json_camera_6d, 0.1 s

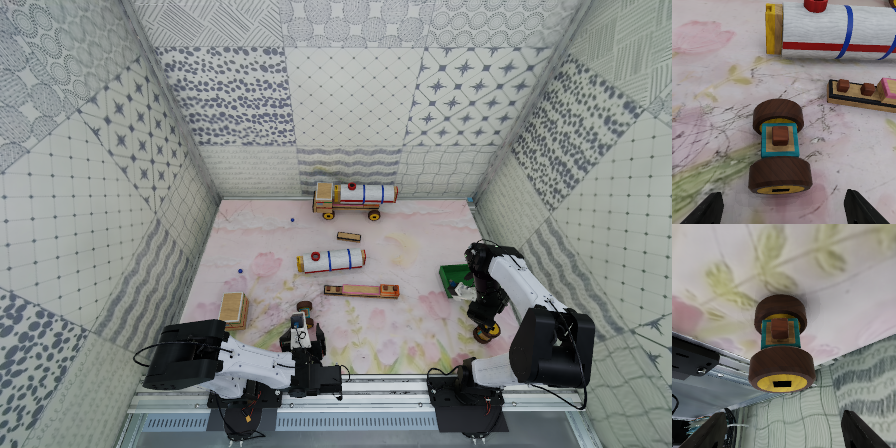R 448 273 785, 36 79 49, 70 -58 42, 70. L -93 314 810, -4 -37 93, 99 -11 0, 75. Camera 894, 0 -63 -78
{"right": {"position": [0.448, 0.273, 0.785], "rotation": [-0.620, -0.195, 0.760, 0.699, -0.576, 0.423], "gripper": 0.070}, "left": {"position": [-0.093, 0.314, 0.810], "rotation": [-0.104, -0.922, -0.372, 0.994, -0.112, 0.002], "gripper": 0.075}}

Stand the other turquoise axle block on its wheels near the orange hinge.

{"right": {"position": [0.451, 0.282, 0.787], "rotation": [-0.645, -0.139, 0.752, 0.674, -0.568, 0.472], "gripper": 0.070}, "left": {"position": [-0.093, 0.314, 0.810], "rotation": [-0.104, -0.922, -0.372, 0.994, -0.113, 0.002], "gripper": 0.076}}
